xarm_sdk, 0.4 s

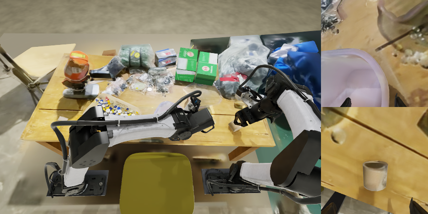R 236 -379 108, 19 8 -98, 39 -92 0, 80. L 245 -100 96, 65 -7 -76, -45 -84 -31, 45. Camera -83 -3 714, 53 -2 -85, -2 -100 2
right.set_servo_cartesian([236.4, -378.7, 108.1, -179.9, -11.7, 22.8])
right.set_gripper_position(741)
left.set_servo_cartesian([245.3, -100.5, 95.6, -158.1, -35.0, -41.3])
left.set_gripper_position(419)

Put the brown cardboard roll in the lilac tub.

right.set_servo_cartesian([236.4, -378.7, 108.2, -179.8, -11.6, 22.8])
right.set_gripper_position(734)
left.set_servo_cartesian([239.4, -10.9, 144.6, -164.9, -35.8, -34.3])
left.set_gripper_position(471)
